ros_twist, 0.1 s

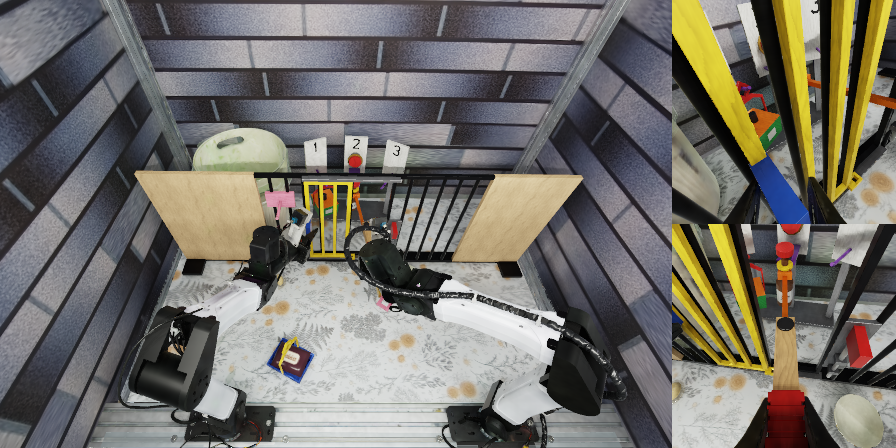R 345 -29 223, 87 14 -47, 14 -99 -2, 23. L 424 134 204, 84 -51 -20, -54 -82 -18, 34. Camera -128 70 886, 64 -1 -77, 0 -100 1

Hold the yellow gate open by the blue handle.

right_twist: {linear: {x: -0.015, y: -0.003, z: -0.002}, angular: {x: 0.01, y: 0.04, z: 0.01}}
right_gripper: {position: 0.000}
left_twist: {linear: {x: 0.000, y: 0.000, z: 0.000}, angular: {x: 0.00, y: 0.00, z: 0.03}}
left_gripper: {position: 0.033}
